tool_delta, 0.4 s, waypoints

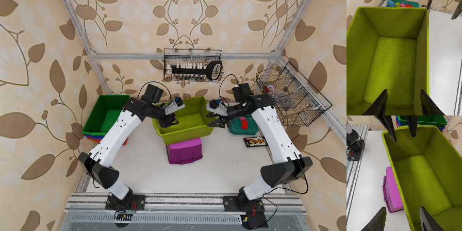R 167 555 436, -78 62 12, 8 -10 99, 46. L 3 560 451, 65 71 28, 35 5 -94, 46. Camera 888, -1 76 65, 100 1 0

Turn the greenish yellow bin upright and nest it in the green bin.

R412532420456490554501 L517547554496487511501
